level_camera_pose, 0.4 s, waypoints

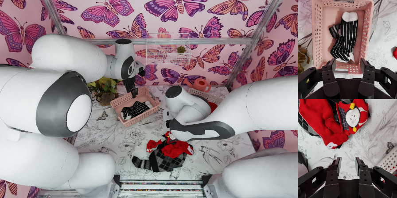R 205 736 394, 34 94 0, 1 0 100, 30. L -107 659 594, 0 100 0, 60 0 -80, 50. Camera 890, 0 77 64, 100 0 0
R551684348534594500501500600030 L473665399500600500560500420050

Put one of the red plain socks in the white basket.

R540692334534594502494500600030
